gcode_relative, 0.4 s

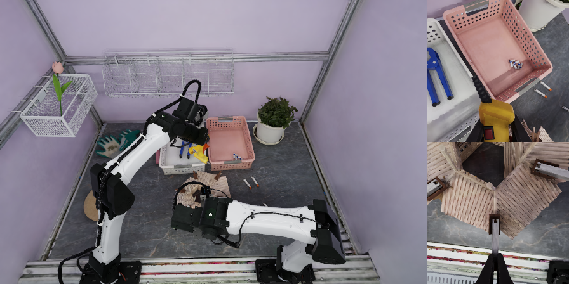R 113 -40 146, 33 4 -94, 12 -99 0, 6. L 435 -23 218, 42 -43 -79, -48 -85 21, 29. Camera -136 -53 874, 64 -1 -77, -2 -100 0

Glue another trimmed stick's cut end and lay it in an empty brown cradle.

T1 G91 G1 X1.7 Y1.1 Z-3.0 A-0.5 B0.1 C0.0 S0.0
T2 G91 G1 X0.0 Y0.0 Z0.0 A0.0 B0.0 C0.0 S0.0
